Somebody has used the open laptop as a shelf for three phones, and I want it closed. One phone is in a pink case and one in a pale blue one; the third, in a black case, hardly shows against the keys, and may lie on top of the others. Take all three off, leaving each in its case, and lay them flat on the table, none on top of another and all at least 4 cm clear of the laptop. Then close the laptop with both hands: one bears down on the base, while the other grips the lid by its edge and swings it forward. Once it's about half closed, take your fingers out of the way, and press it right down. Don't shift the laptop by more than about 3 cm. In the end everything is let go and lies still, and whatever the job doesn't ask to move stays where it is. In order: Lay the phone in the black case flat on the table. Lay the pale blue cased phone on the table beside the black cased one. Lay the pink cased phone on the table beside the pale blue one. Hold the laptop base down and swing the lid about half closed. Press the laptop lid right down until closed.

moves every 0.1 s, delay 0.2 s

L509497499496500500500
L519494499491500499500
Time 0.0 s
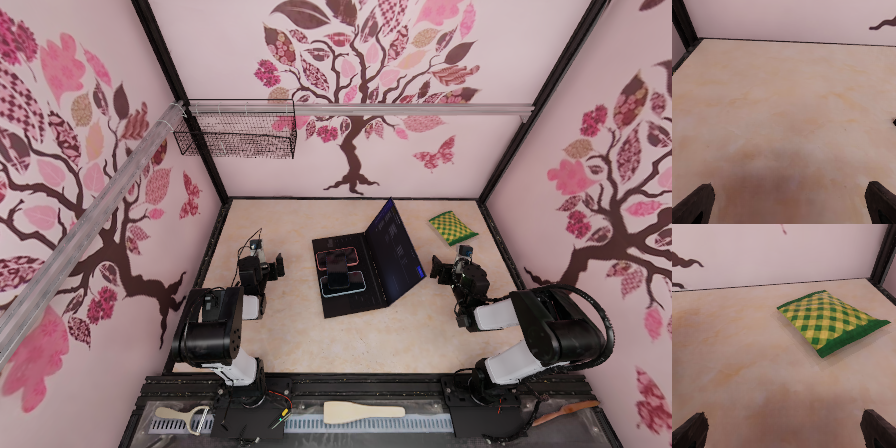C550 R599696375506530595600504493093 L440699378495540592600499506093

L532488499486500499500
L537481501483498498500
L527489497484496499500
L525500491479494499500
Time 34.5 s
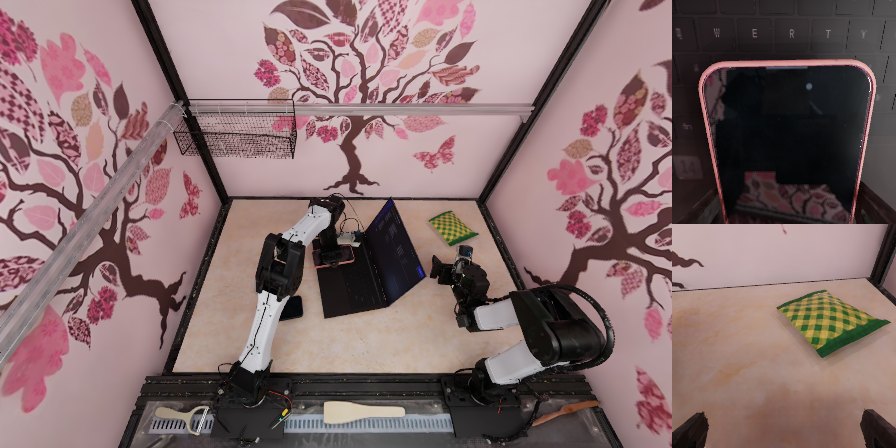C550 R599696375506530595600504493093 L497709385512599498518496402075

L499481502504502498490
L499483502504502498490
L499489501503501499490
L499496500
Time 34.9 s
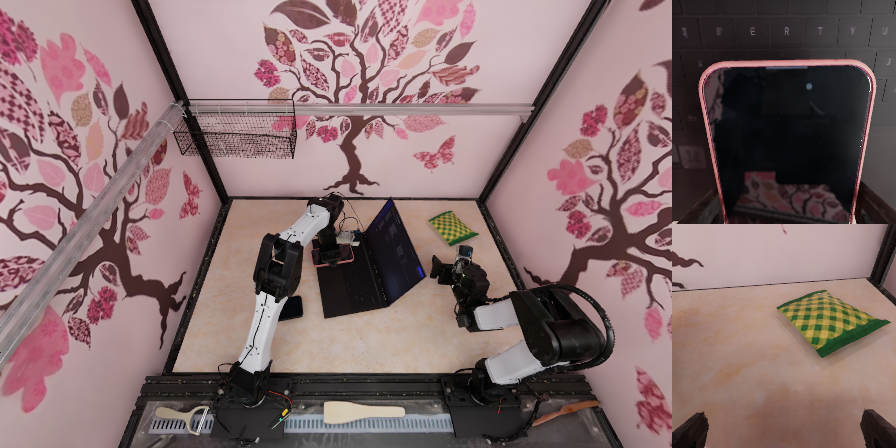C550 R599696375506530595600504493093 L497706385513599500516498401074

L499502500
L499504501
L499504501
L499504501
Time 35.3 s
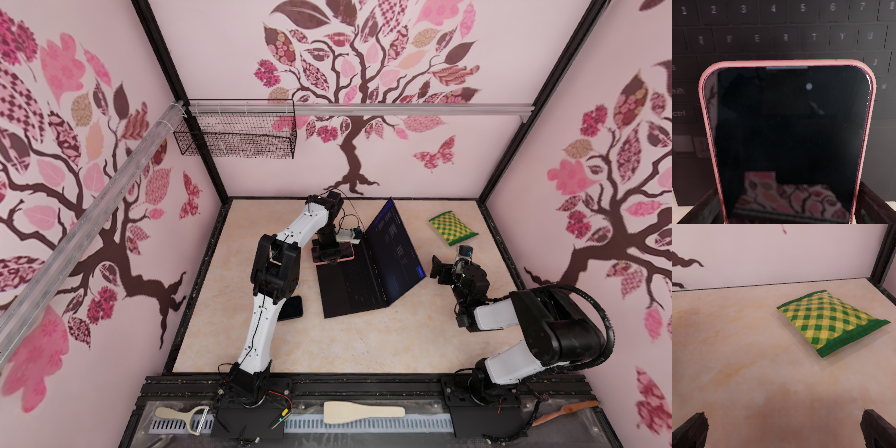C550 R599696375506530595600504493093 L497703385514599502515500401074

L499504501
L500504500
L500504500
L500504501
L500503501
L500503501
L486502502
L471502502
L458501503
L453495504
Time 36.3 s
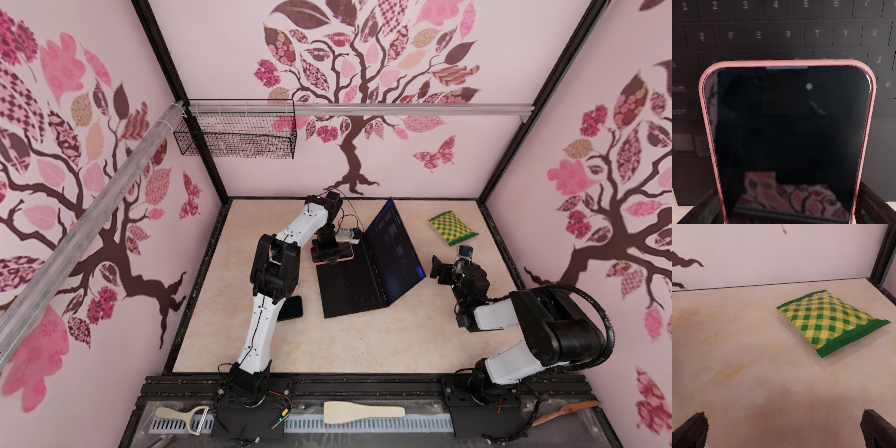C550 R599696375506530595600504493093 L495704385513599502516500401074

L460486505503502499490
L463481505505503498490
L464481504505504498490
L464484503503504498490
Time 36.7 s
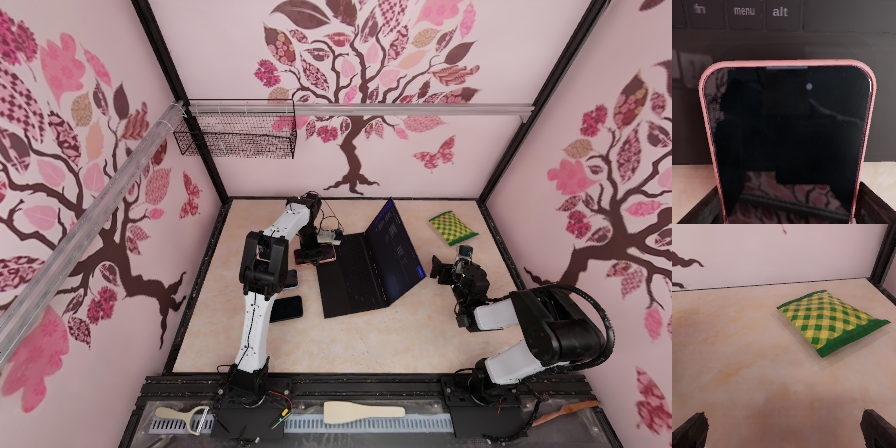C550 R599696375506530595600504493093 L479708386512599499519496402074

L462487503503504498490
L461488501502504499490
L464488499502504499490
L464492499502504499490
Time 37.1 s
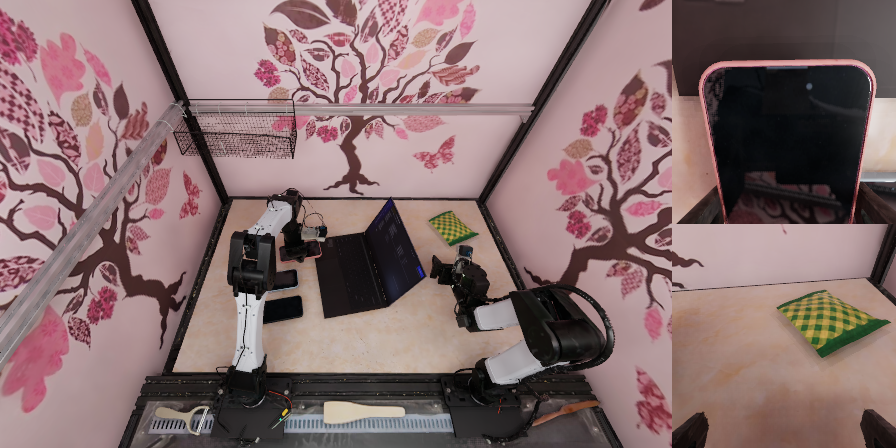C550 R599696375506530595600504493093 L466707389512599501519498402074

L466497499501504499490
L469500499501504499490
L480499500501503498490
L489506499501503498490
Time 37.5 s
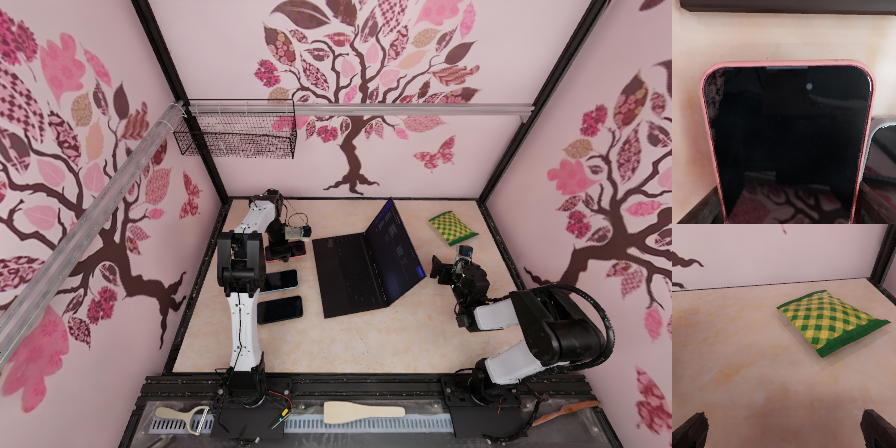C550 R599696375506530595600504493093 L453707390512599501518499402074

L496512498500503498490
L498516497499503498490
L499514499
L499514500
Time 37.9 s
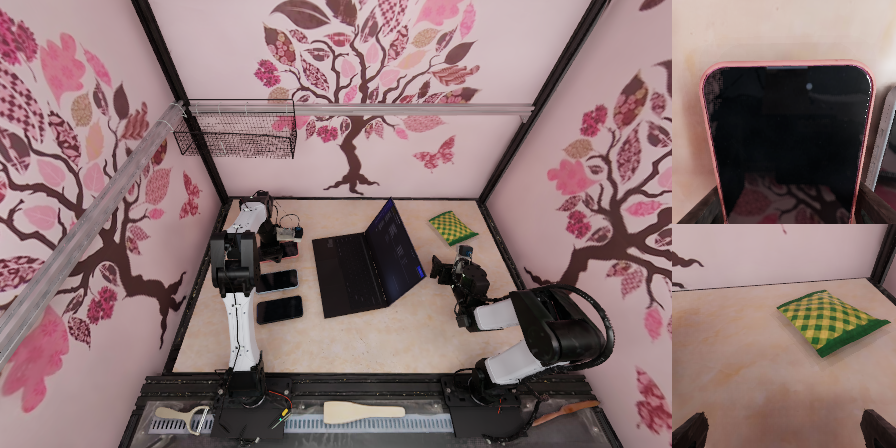C550 R599696375506530595600504493093 L447709390513599502517500401074

L498515499
L499517497
L499517496
L499517496
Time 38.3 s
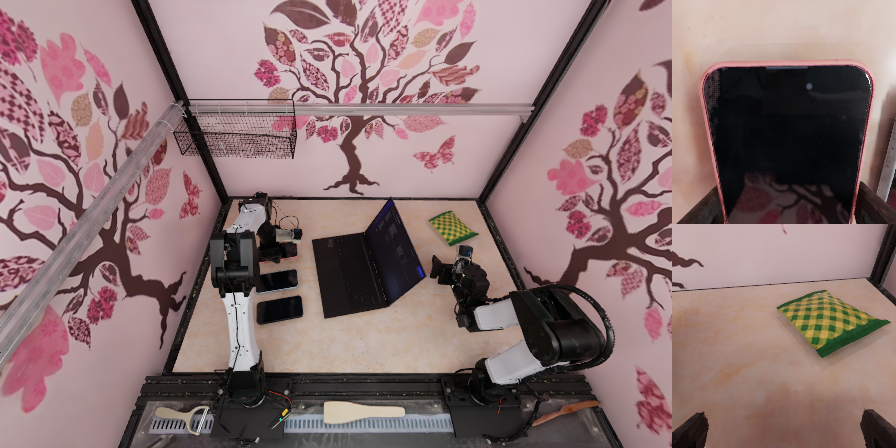C550 R599696375506530595600504493093 L446711391513599504516502401074

L499515497
L500512497
L502510496
L503508495
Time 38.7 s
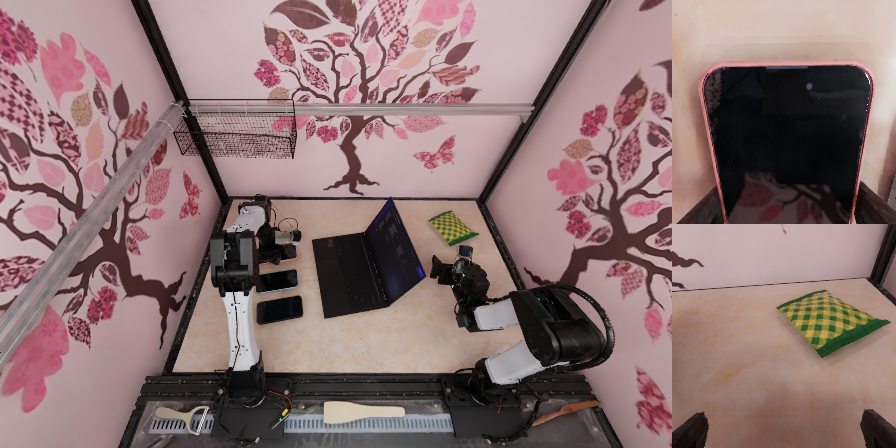C550 R599696375506530595600504493093 L445714391513599504516502401074

L503508495497501499490
L503507495497501499490
L503507495
L503505496
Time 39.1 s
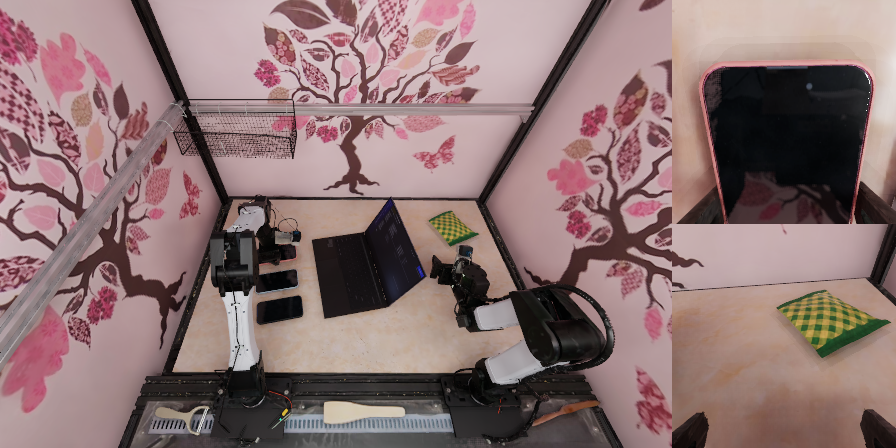C550 R599696375506530595600504493093 L445715391513599504516502401074

L502503497
hold
hold
hold
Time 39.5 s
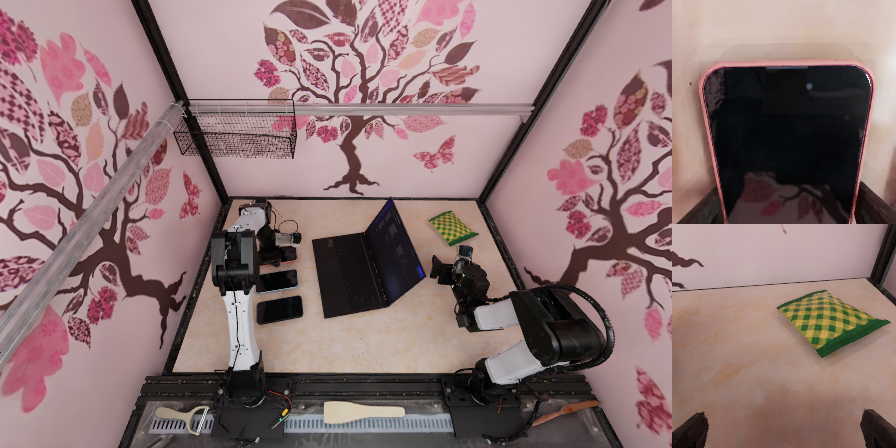C550 R599696375506530595600504493093 L445716390514599502515500401074

L500491500500500500519
L500484500501500500519
L500469501501500500515
L499455503
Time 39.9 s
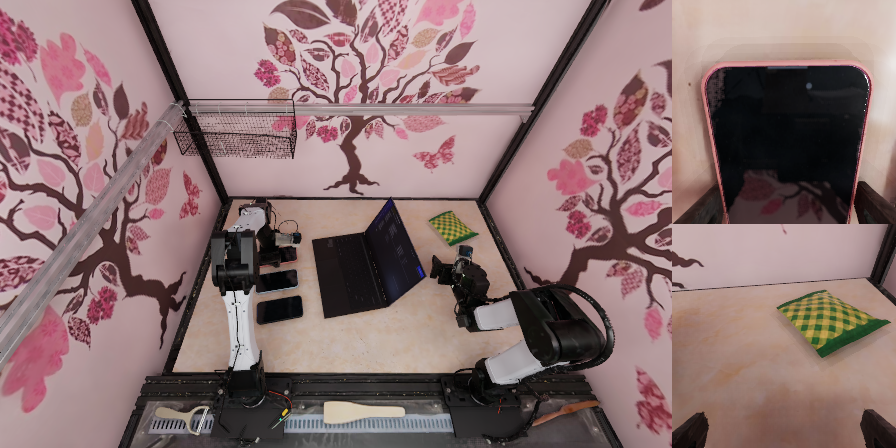C550 R599696375506530595600504493093 L445716390514599501515499401084

L499456504
L504459501501493497500
L508462498499486494500
L514466500499480491500
